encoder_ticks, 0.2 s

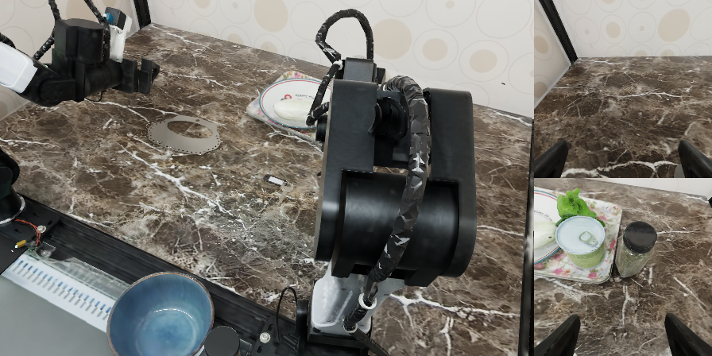R joints 18 78 38 -3 18 6, 363 -239 111, 77 -7 -63, 1 -99 12, 80. L joints -16 74 21 31 -25 -4, 362 275 131, 93 17 -33, 15 -99 -9, 95. Camera -226 -319 592, 63 30 -71, 44 -90 1
2251,2931,2486,2016,2252,2118,80,1869,2896,2292,2405,1768,2006,95

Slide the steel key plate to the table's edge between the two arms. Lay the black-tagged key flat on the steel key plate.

2313,2941,2585,1757,2269,2219,68,1809,2893,2368,2173,1728,1916,87
